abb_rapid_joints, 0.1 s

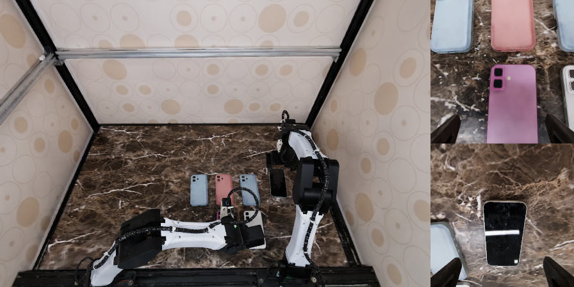R joints -6 118 97 -65 1 -1, 407 -347 85, 5 -2 -100, -8 -100 1, 94. L joints -78 127 94 -55 -36 -78, 177 -96 51, 59 7 -81, 1 -100 -8, 94. Camera -130 -54 900, 64 -2 -77, -1 -100 1
T_ROB_R: MoveAbsJ [-5.8,118.4,96.8,-65.3,0.7,-1.3], vmax, fine, tool0;
T_ROB_R: g_MoveTo 94.1;
T_ROB_L: MoveAbsJ [-78.5,126.8,94.2,-54.5,-35.9,-77.5], vmax, fine, tool0;
T_ROB_L: g_MoveTo 94.2;

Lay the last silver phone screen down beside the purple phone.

T_ROB_R: MoveAbsJ [-6.3,120.3,96.6,-66.7,0.6,-0.9], vmax, fine, tool0;
T_ROB_L: MoveAbsJ [-78.5,124.4,95.2,-54.8,-35.3,-76.9], vmax, fine, tool0;
T_ROB_L: g_MoveTo 94.6;
